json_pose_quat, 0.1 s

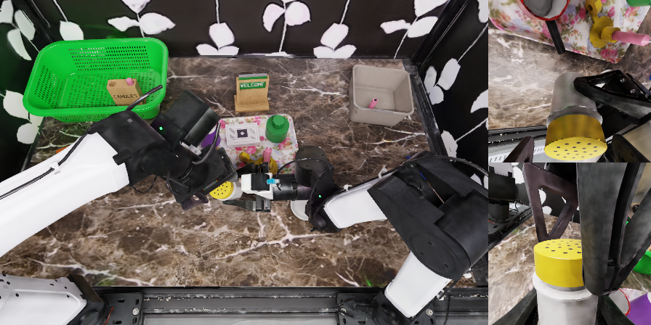R 236 25 122, 1 99 -13, 96 2 27, 49. L 221 42 170, 7 -42 -90, 42 -81 41, 73. Camera -3 -2 719, 45 -1 -89, 0 -100 1
{"right": {"position": [0.236, 0.025, 0.122], "rotation": [0.397, -0.457, -0.596, -0.528], "gripper": 0.049}, "left": {"position": [0.221, 0.042, 0.170], "rotation": [0.218, 0.952, 0.217, -0.015], "gripper": 0.073}}

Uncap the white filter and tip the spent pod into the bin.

{"right": {"rotation": [0.398, -0.456, -0.596, -0.528], "gripper": 0.036}, "left": {"position": [0.224, 0.042, 0.170], "rotation": [0.215, 0.952, 0.219, -0.004], "gripper": 0.074}}
